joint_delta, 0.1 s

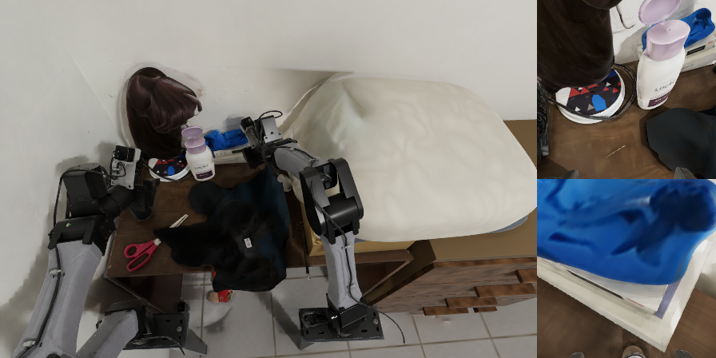R joints 21 123 90 -14 -8 -9, 518 -25 80, 57 36 -74, 53 -84 0, 51. L joints 7 55 45 -24 19 12, 320 240 229, 82 -21 -53, -26 -97 -1, 56. Camera -95 -48 849, 55 -3 -83, -4 -100 1

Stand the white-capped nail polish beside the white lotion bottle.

R500500501498507503499 L500500500500500500501
